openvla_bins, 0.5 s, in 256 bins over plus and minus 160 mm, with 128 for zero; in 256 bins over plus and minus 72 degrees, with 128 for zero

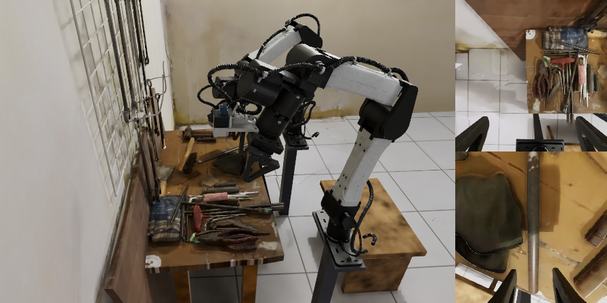R 15 -62 1289, -18 89 42, -57 -45 69, 39. L 39 25 752, -45 76 47, -8 -56 83, 94. Camera 737, 0 -83 -56

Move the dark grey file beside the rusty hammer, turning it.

128 128 128 128 128 128 104 128 128 128 128 128 128 255
